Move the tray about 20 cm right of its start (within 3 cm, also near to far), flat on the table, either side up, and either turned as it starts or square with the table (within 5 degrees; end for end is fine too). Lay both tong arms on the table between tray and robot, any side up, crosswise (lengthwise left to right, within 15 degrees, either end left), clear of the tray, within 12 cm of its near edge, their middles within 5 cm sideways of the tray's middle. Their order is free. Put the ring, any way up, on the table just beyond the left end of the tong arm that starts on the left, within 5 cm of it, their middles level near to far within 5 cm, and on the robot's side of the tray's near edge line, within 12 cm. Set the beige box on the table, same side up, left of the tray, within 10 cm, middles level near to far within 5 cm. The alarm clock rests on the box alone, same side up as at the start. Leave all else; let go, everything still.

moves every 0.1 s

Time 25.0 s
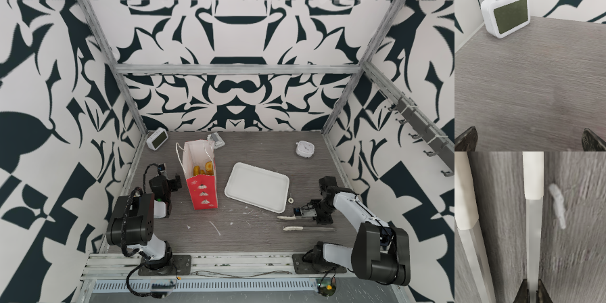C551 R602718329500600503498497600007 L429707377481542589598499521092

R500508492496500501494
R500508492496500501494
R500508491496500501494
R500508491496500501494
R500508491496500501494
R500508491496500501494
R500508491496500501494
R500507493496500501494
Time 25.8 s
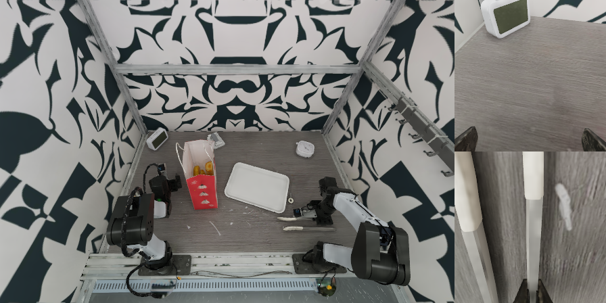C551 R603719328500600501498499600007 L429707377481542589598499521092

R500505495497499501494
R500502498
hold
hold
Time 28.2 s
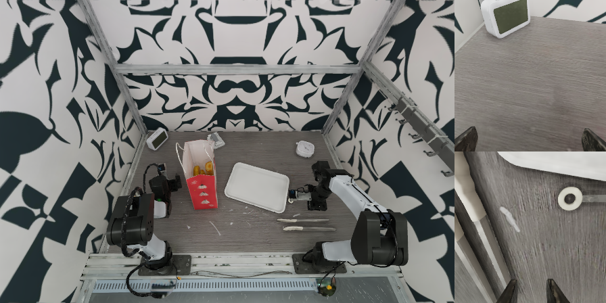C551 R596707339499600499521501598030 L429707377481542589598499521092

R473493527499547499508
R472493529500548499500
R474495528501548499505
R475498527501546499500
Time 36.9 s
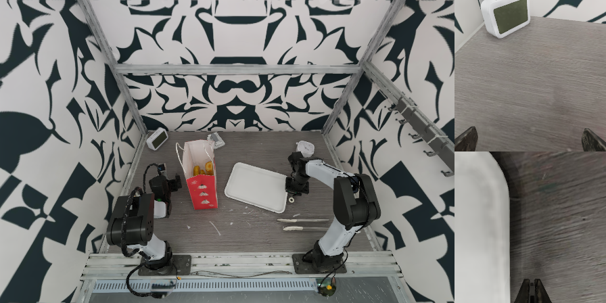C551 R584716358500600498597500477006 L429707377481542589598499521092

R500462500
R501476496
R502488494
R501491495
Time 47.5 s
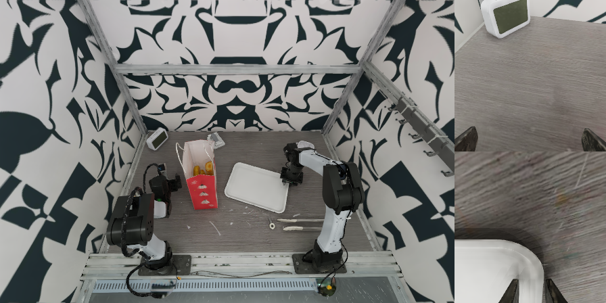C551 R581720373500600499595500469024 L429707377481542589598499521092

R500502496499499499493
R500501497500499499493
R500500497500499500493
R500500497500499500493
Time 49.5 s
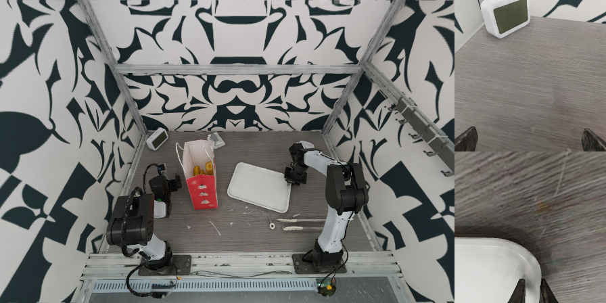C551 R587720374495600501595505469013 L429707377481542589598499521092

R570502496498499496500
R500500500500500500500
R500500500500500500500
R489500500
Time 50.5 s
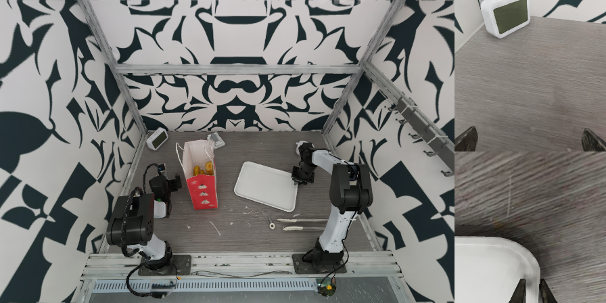C551 R595720375495600501595505468013 L429707377481542589598499521092

R547496496496500496500
R555497495497499496500
R556499495497498497506
R554500496498497497500
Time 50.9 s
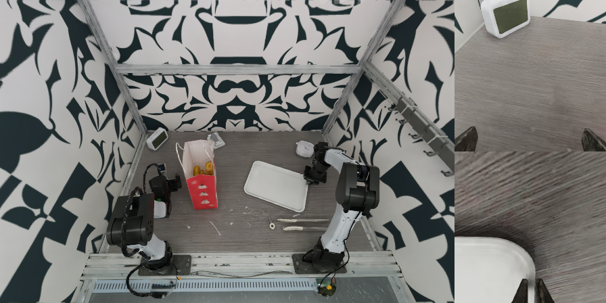C551 R610718374496600501594504465008 L429707377481542589598499521092

R500500500500500500500
R500500500500500500506
R494501500
hold
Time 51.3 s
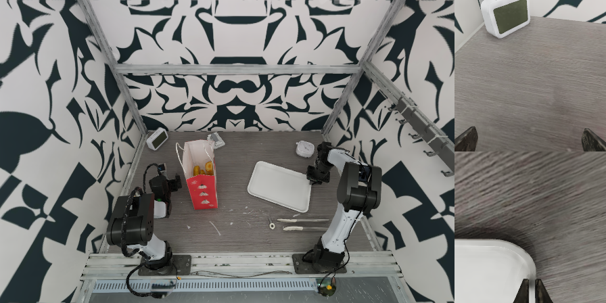C551 R612718375498600501594503465007 L429707377481542589598499521092

hold
hold
R509501500499499500500
R518503500498498498500
R529503501498497498500
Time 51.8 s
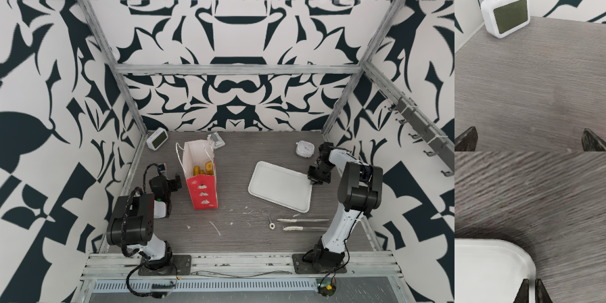C551 R614718375496600501594504465007 L429707377481542589598499521092

R537503502498496498500
R542503502498495497500
R544503501498495497500
R540503501498494497500
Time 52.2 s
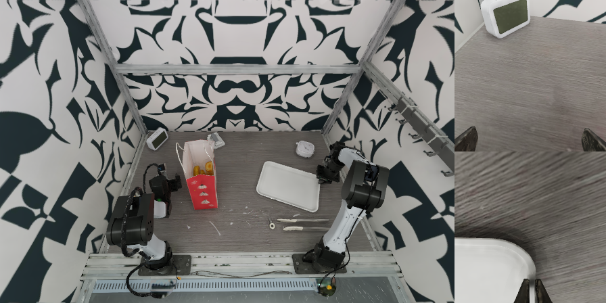C551 R625718376495600501594505467006 L429707377481542589598499521092

R538504500498494496500
R527504500498495496500
R517504499497496496500
R510505499497497497506
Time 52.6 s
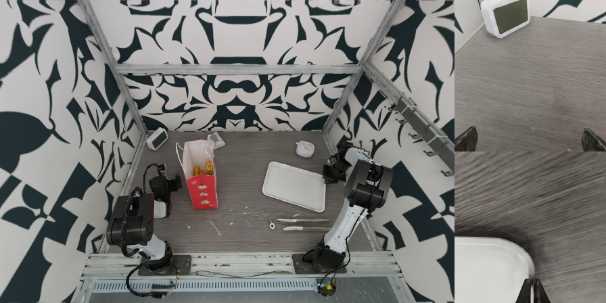C551 R631718376495600501595505470004 L429707377481542589598499521092

R508505499497498497500
R508505499498498497506
R507505499498499497500
R500500500500500500506
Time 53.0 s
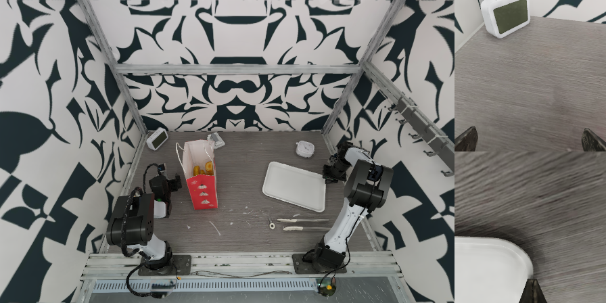C551 R631718376496600501596504471000 L429707377481542589598499521092

hold
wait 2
R501487499499500498514 L500487500
R501474499497500496511 L500475500
R501463500498500496529 L497463494499498499500
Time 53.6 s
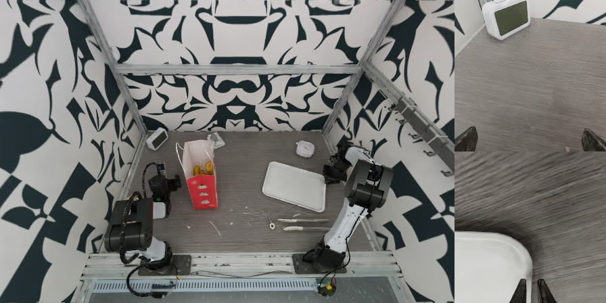C551 R632715376497600499595503470016 L429703376481541589598499521092

R501456502500500496522 L494458488497497498500
R500467500500500497512 L485477468490493496500
R498476497 L477498449483488493500
R497482498 L472516434478484491500
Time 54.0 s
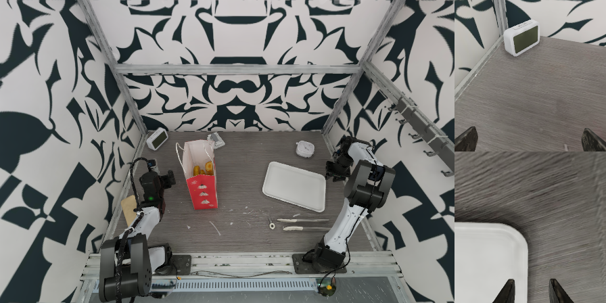C551 R632710376498600497595501470033 L424689368475541588596497528092

R498484500 L471522426476483489500
R498484503 L471525421476481489500
R498484503503500498500 L472526418476480489500
R498484504503500498500 L476524420477481490500
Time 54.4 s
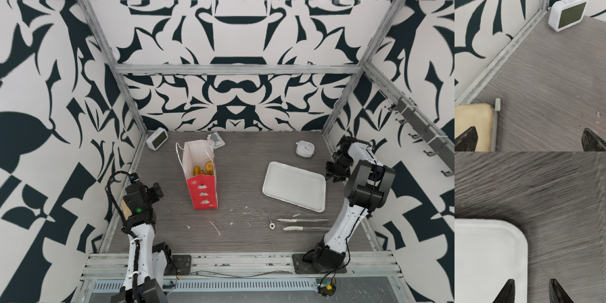C551 R632710375498600496595501470033 L412691346461556573587496550092

R499484504503500498500 L477521422478481490500
R499484504503500498500 L484516437482486492500
R499484504503499498500 L491511450485490494500
R499484505503500498500 L501510471489497495500
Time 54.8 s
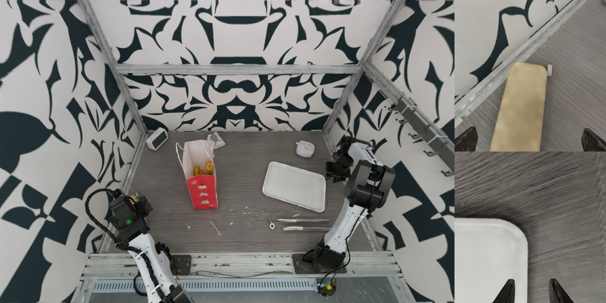C551 R632710375498600496595501470033 L405694327451567556574498567092

R499484505503499498500 L505506485493501497500
R499484505503500498500 L505502494496503498500
R499485504503500498500 L503498497498502499500
R499485504503499498500 L502497498
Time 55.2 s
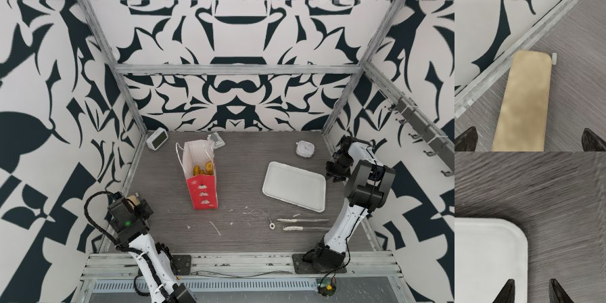C551 R632709375498600496595501470033 L406696324454570554575499566092

R499485505503499498500 L501497498
R499485505503499498500 L501496498
R499485505503499498500 L501496498
R499486504503499498500 L500496498
R499486504503500498500 L500496498
R499487504503500498500 L500496498
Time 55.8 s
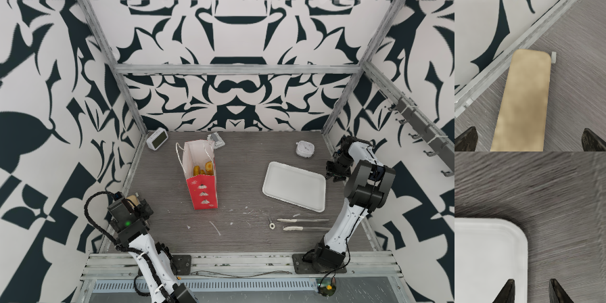C551 R632709375498600496595501470033 L406696324454571554575499566092

R499487504503500498500 L500496499
R499488504503499498500 L500496499
R498488504503499498500 L500496498
R499489503 L500496498
R499492502 L500496499
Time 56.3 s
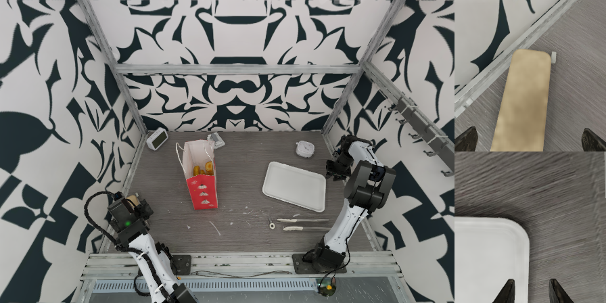C551 R632707376499600498596501470033 L406696324454571554575499566092

R500493502 L500496498
R500494502 L500496498
R500494502 L500496499
R500494502 L500496499
R500494502 L500496498
R500494502 L500496498
R500494502 L500496499
R499495501 L500496498
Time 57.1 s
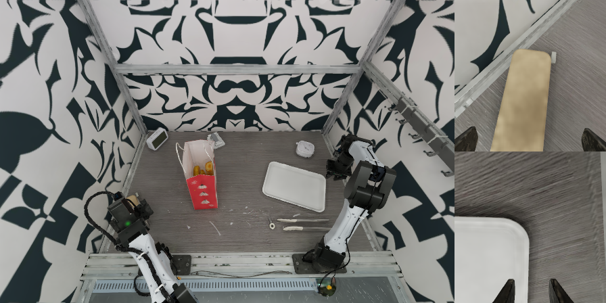C551 R632706376499600499596500471033 L406696324454571554575499566092

R499497501 L500496498
L500496499
L500496499
L500496498
L500496498
L495505501499504501500
L490514504499507501500
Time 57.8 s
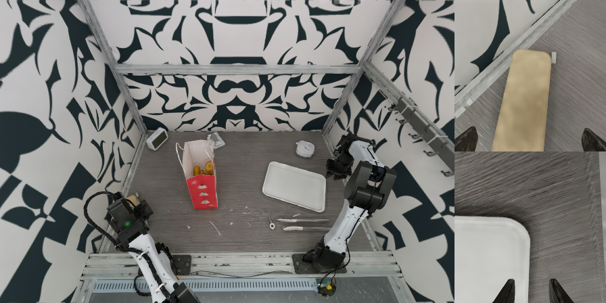C551 R632706376500600499596500471033 L405696324454570554575499566092

L485528508499510501500
L485541512499513500500
L490539513500512501500
L492530515503509504500
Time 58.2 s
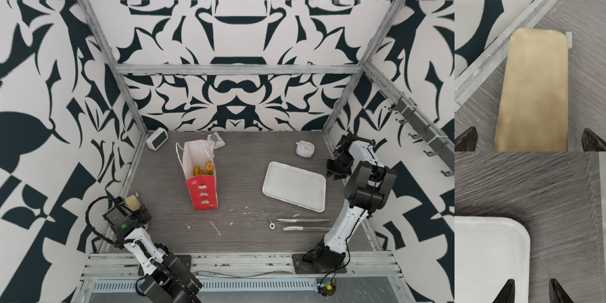C551 R632706376500600499596500471033 L402711325462576553579497561092

L493520515505507506500
L492517513505504506500
L493508510504503506500
L495501508503502505500
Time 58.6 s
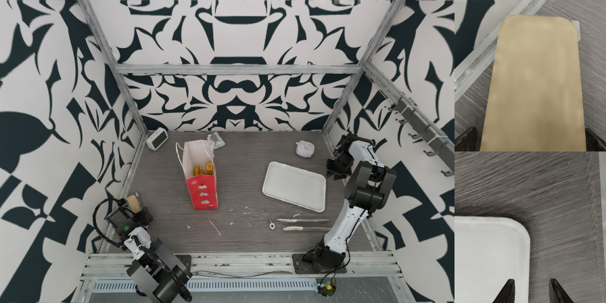C551 R632706376500600499596500471033 L400717327462574556581498559092

L497498505503502504460
L499498504502502503460
L501501501501502501460
L501501501500502501460
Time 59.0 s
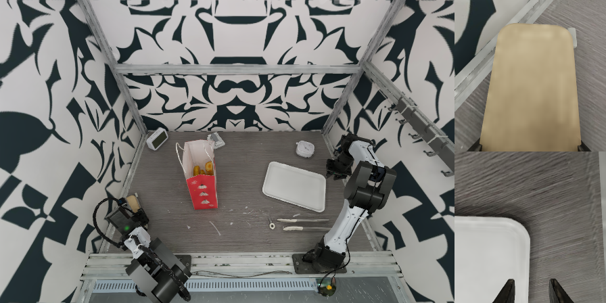C551 R632706376500600499596500471033 L399717328460572557581499558061

L501502501500502501460
L502502501500502501460
L501502501500502501460
L502502501
L501489501
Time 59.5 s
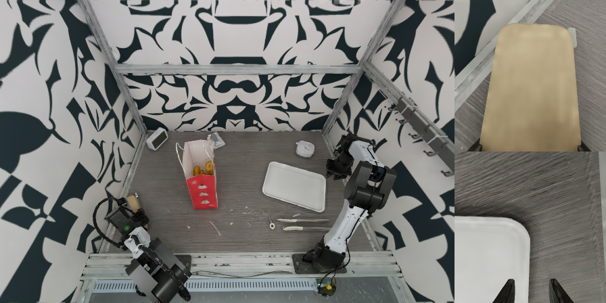C551 R632706376500600499596500471033 L399717328460572557581499558061

L502476500
L501465501
L500458502
L502473501
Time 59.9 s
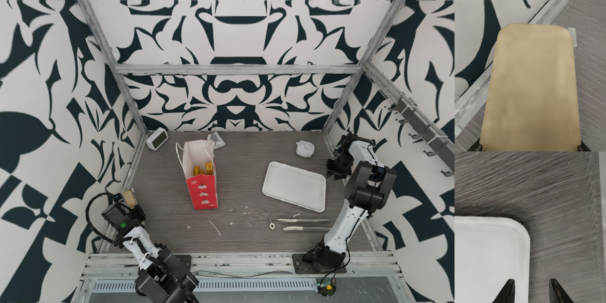C551 R632706376500600499596500471033 L398706329458569559582500558061

L505490498498501497490
L506501497497501497490
L504500498
L501497500
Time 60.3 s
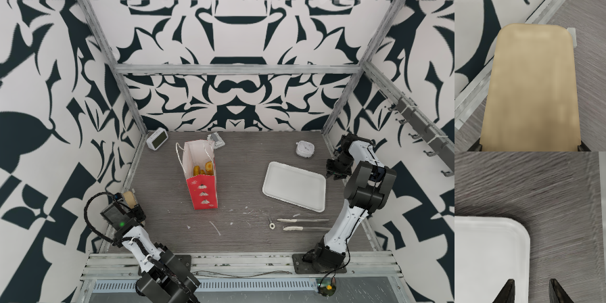C551 R632706376500600499596500471033 L400706328460572557582499558061

L500496501
L500495502
L500495502
L499495502
L499495502
L499495502
L499495502
L499495502
L499495502
L499495502
L499495501
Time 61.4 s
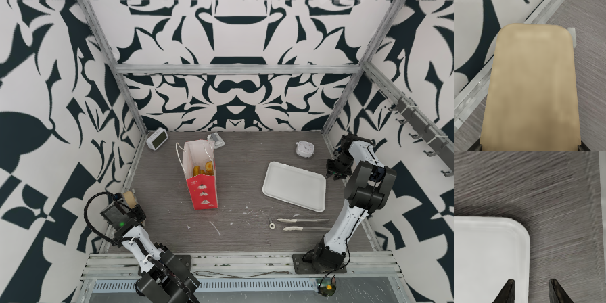C551 R632706376500600499596500471033 L400706328461572557582499558061

L499496501
L500498501
hold
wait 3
L502486505500502500490
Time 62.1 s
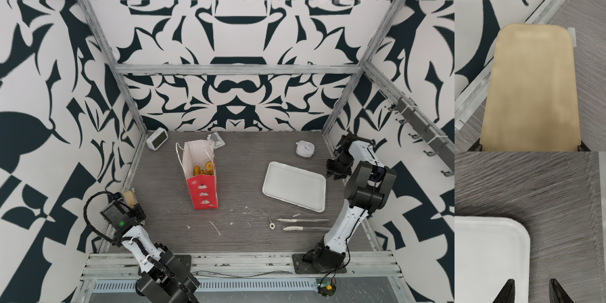C551 R632706376500600499596500471033 L400705328461572557582499557061

L505473510500503500490
L511451516500505500490
L516440517499506499490
L523435513497505497490
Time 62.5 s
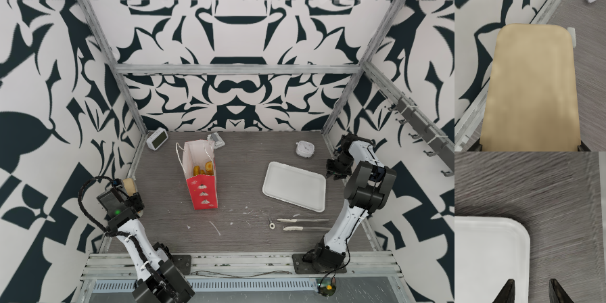C551 R632706376500600499596500471033 L403686336464569563587501549061

L527437508496504496490
L532444503494504494490
L534448499493504494490
L535449497494505495490
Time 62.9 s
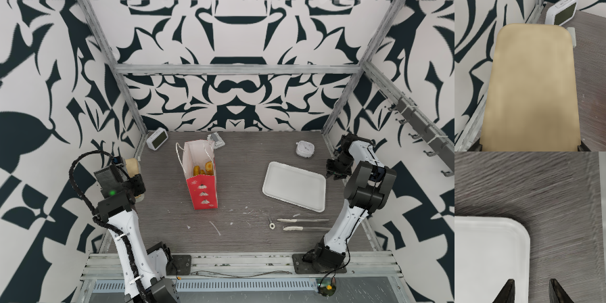C551 R632706376500600499596500471033 L413660342471567568593501538061

L536448496495506496490
L537449495497508497490
L538450496498509498490
L542453496498512498490
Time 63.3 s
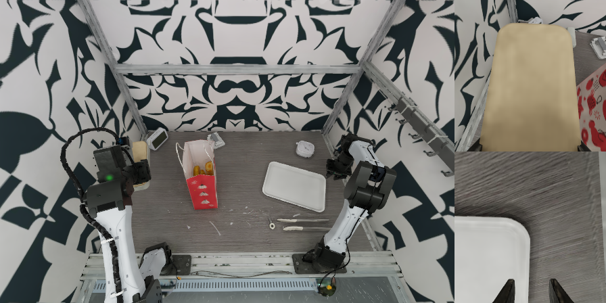C551 R632706376500600499596500471033 L428638344482564575597500523061

L546454497499514498490
L552460497499518499490
L556467498498520499490
L562479500496523499490
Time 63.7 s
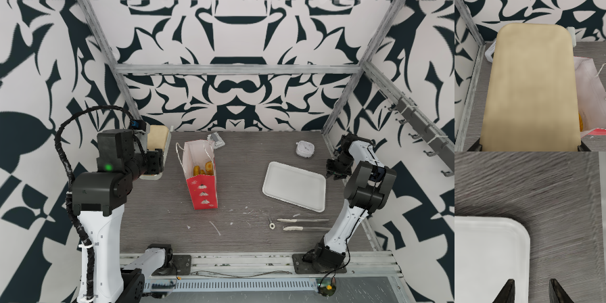C551 R632706376500600499596500471033 L448619343505560580600500494061

L565486502495524500490
L568496503494523501490
L570502505494522502490
L570510508494518502490
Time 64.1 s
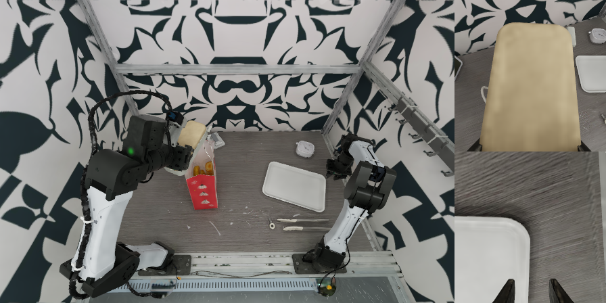C551 R632706376500600499596500471033 L474616344530563571592500461061

L570514510495515502490
L569519513497509501490
L570521517499504501490
L568528523500497500490
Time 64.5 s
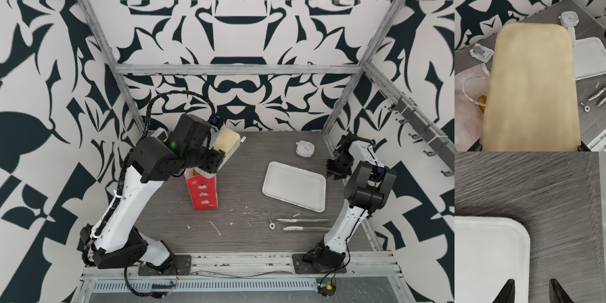C551 R632706376500600499596500471033 L498623345540569560583500445061

L566537528499491500490
L557550531499485500490
L550557533500480499490
L539564533500476499490
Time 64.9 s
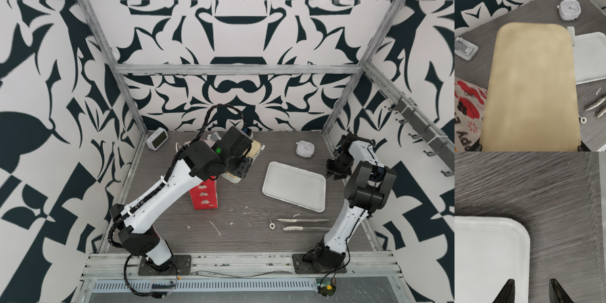C551 R632706376500600499596500471033 L517640351533574559587501450061

L533566534501474498490
L525569533502473497490
L519573531503472497490
L513575527504472497490
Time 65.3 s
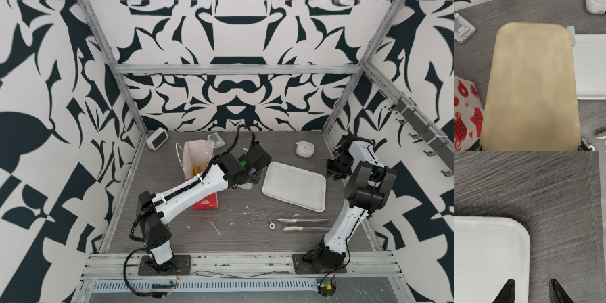C551 R632706376500600499596500471033 L526664357519576562595502469061

L510576525505473497490
L505578522506475497490
L502579520506476497490
L498579517507479497490
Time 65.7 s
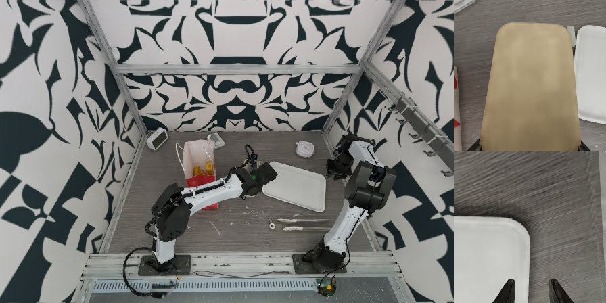C551 R632706376500600499596500471033 L529689362506576564599502488061

L497579514508481498490
L495569511507486498490
L495558509507489499490
L494540508507492499490
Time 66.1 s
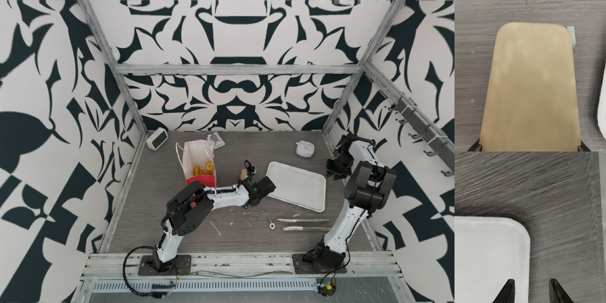C551 R632706376500600499596500471033 L530711363501575566600501498061

L493528507506493499490
L491518505505495501490
L489512503504495502490
L486511501503495504490
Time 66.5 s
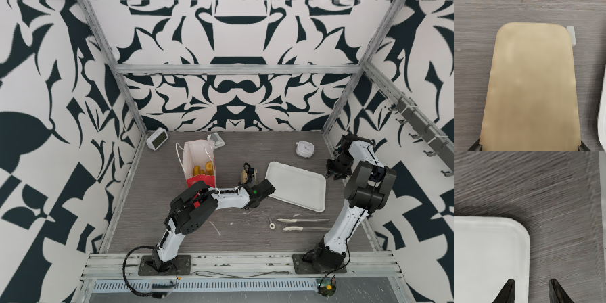C551 R632706376500600499596500471033 L532714365504573568600496499061

L484512500503495505490
L483512500502496506490
L483513499502496506490
L483512499502496506490
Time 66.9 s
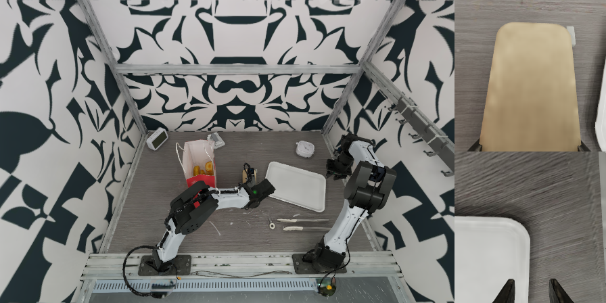C551 R632706376500600499596500471033 L532714365504573569600495499060

L483512499502496506490
L483512499502496507490
L483511499502496507490
L483511499501496507490
L483512499501496507490
L483511499501496506490
L483511499501496506490
L483511499501496506490
L483512499501496507490
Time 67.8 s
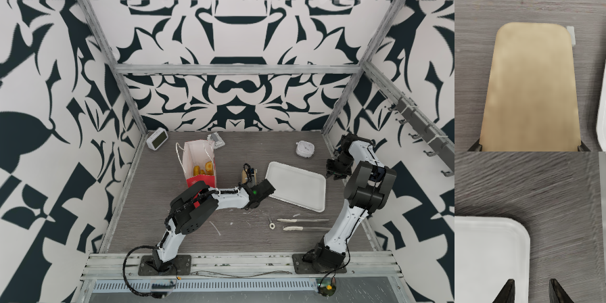C551 R632706376500600499596500471033 L531714365504572569600495500060

L483511499501496506490
L485510499501496506490
L486510499501497505490
L487509499501497505490
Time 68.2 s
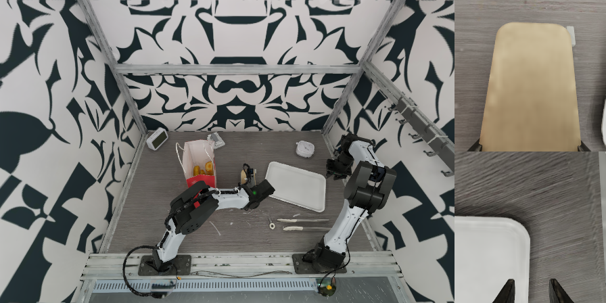C551 R632706376500600499596500471033 L531715365503572569600496500060

L487510499501497505490
L488508500501497505490
L488508500501497505490
L488508500501497505490
L488508500501497505490
R493500511505501498510 L488511499501497505490
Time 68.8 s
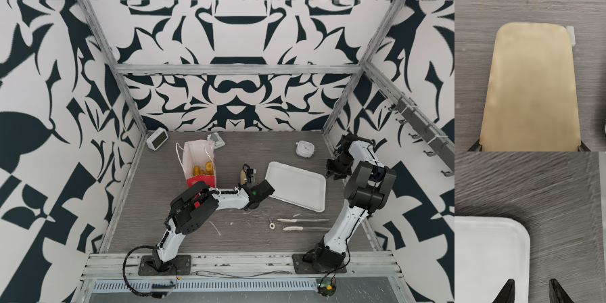C551 R632706376500600499596500471035 L530715365501572570600497501060

R486499522510502496510 L489514499500497504490
R474498542519503493523 L492512499500498503532
R467496555527504490518 L494509499500499502532
R464492568534506488527 L495496495500499502527
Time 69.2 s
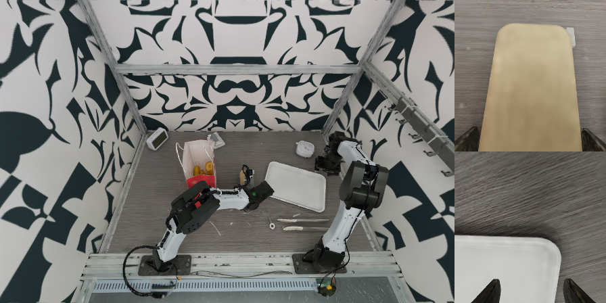C551 R621708386505599512596498472064 L529716365499571570600499502090

R466488576538508487519 L495483490
R475490580538509489522 L494464477496504503500
R484492581536509490513 L494445466494509503500
R500498569527508493507 L492440451491519503500
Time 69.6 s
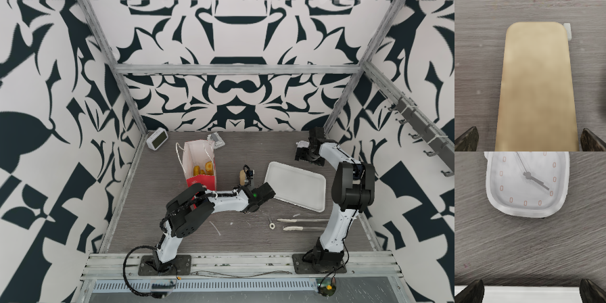C551 R609706406515590542595498470090 L528708359500572569600502498091

R511508557518507495500 L490450438486528504500
R515507539511506497500 L484469429483536507500
R512498526509505498500 L480485424482541511500
R511492516508504499500 L474490425483544511500
